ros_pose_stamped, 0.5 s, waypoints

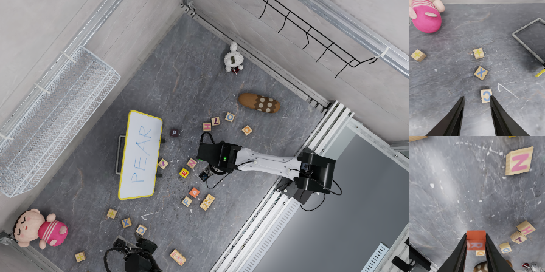R 267 -175 63, 1 0 -100, 98 -18 1, 29. L 349 261 81, 65 0 -76, 0 -100 0, 45. Camera 321 -123 1210, 5 -6 -100, -80 -60 0
right_pose: {position: {x: 0.2667, y: -0.1748, z: 0.0631}, orientation: {x: 0.769, y: 0.639, z: 0.005, w: 0.004}}
right_gripper: {position: 0.0293}
left_pose: {position: {x: 0.3485, y: 0.2613, z: 0.0811}, orientation: {x: 0.937, y: -0.002, z: 0.350, w: 0.001}}
left_gripper: {position: 0.0446}

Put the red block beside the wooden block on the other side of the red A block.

right_pose: {position: {x: 0.2746, y: -0.0755, z: 0.0574}, orientation: {x: 0.724, y: 0.689, z: -0.006, w: 0.002}}
right_gripper: {position: 0.0253}
left_gripper: {position: 0.0442}
